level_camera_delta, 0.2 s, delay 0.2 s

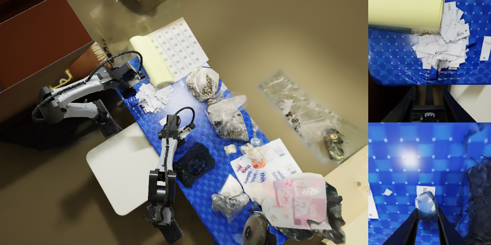R -32 1234 215, 17 98 13, 57 1 -82, 34. L -269 1143 444, 20 97 13, 56 0 -83, 48. Camera 1256, 0 97 24, 100 0 0

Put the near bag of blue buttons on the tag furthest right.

R503501506501502497495 L500500500500500500501
